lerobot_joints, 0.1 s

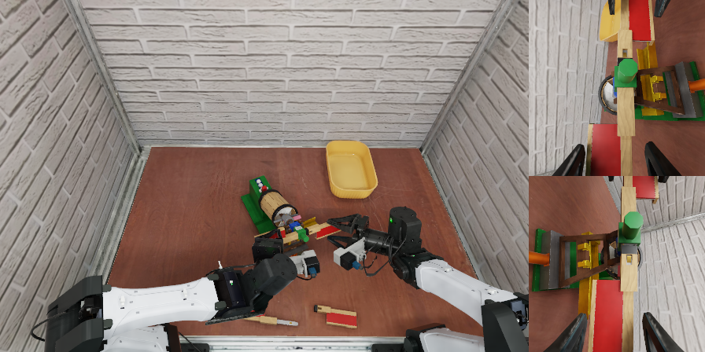R joints 12 70 25 20 -48 -91, 282 -117 165, 43 85 -29, 41 10 91, 54. L joints -70 71 41 -5 -47 48, 229 35 200, 87 -28 -40, -44 -12 -89, 53. Camera -131 70 901, 63 0 -77, 0 -100 0
{"right_j1.pos": 12.4, "right_j2.pos": 70.1, "right_j3.pos": 24.7, "right_j4.pos": 20.3, "right_j5.pos": -47.8, "right_j6.pos": -91.4, "right_grip.pos": 58, "left_j1.pos": -70.0, "left_j2.pos": 71.0, "left_j3.pos": 41.1, "left_j4.pos": -4.9, "left_j5.pos": -47.0, "left_j6.pos": 48.5, "left_grip.pos": 57}

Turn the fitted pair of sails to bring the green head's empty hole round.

{"right_j1.pos": 4.7, "right_j2.pos": 64.9, "right_j3.pos": 24.7, "right_j4.pos": 8.5, "right_j5.pos": -53.7, "right_j6.pos": -96.8, "right_grip.pos": 60, "left_j1.pos": -67.7, "left_j2.pos": 71.8, "left_j3.pos": 42.4, "left_j4.pos": -6.4, "left_j5.pos": -46.4, "left_j6.pos": 53.4, "left_grip.pos": 57}
